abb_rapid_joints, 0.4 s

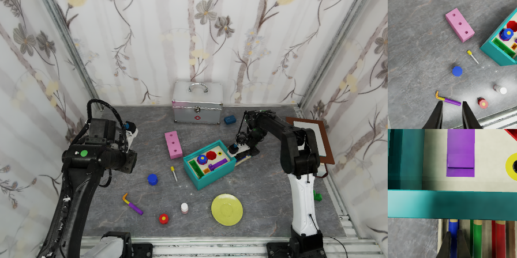R joints 11 134 107 -71 -27 -113, 387 -151 30, -25 42 -87, 86 51 0, 9. L joints -4 62 74 -71 10 12, 243 267 263, 49 -17 -85, -33 -94 0, 25. Camera -127 59 881, 63 -1 -78, -1 -100 0
T_ROB_R: MoveAbsJ [10.7,134.1,106.7,-71.4,-26.8,-112.5], vmax, fine, tool0;
T_ROB_R: g_MoveTo 9.3;
T_ROB_L: MoveAbsJ [-3.8,62.2,73.9,-70.8,9.7,12.0], vmax, fine, tool0;
T_ROB_L: g_MoveTo 24.9;

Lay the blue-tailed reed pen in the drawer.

T_ROB_R: MoveAbsJ [10.3,134.3,106.7,-71.5,-28.9,-112.9], vmax, fine, tool0;
T_ROB_R: g_MoveTo 0.0;
T_ROB_L: g_MoveTo 25.1;
